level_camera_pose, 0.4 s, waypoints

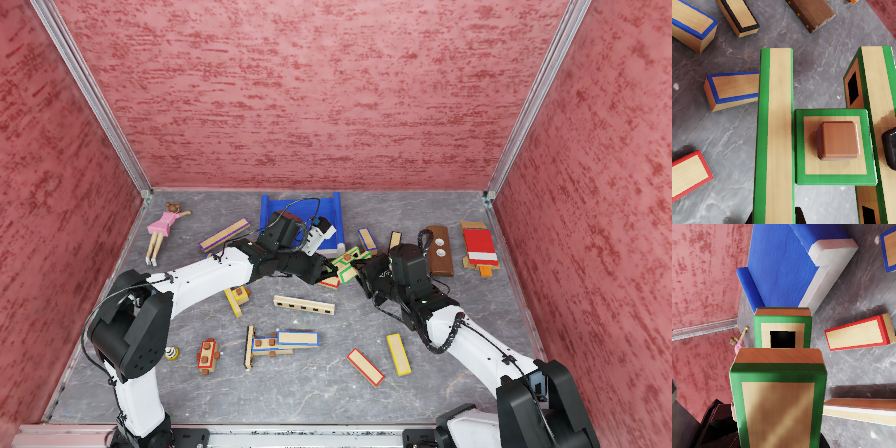R 52 729 465, -57 49 66, 30 87 -39, 31. L -7 758 478, 76 62 18, 56 -49 -67, 15. Camera 893, 0 77 64, 100 0 0
R513682366443549566530587461031 L498689369576562518556451433015

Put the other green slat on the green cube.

R514684366444550565530586460057 L499691369577562517555449434000
